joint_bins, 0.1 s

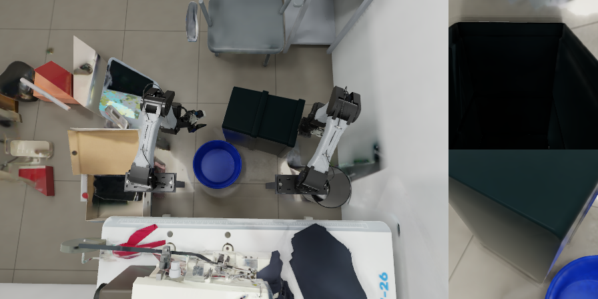R joints 171 173 65 52 47 47, -342 -128 467, -25 79 -56, 95 31 1, 56. L joints 159 164 70 5 -2 85, -303 418 425, -3 -3 -100, 97 -26 -2, 0. Camera 18 -6 1705, -16 0 -99, -2 100 0

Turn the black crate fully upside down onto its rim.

128 128 128 128 128 128 156 128 128 128 128 128 128 0
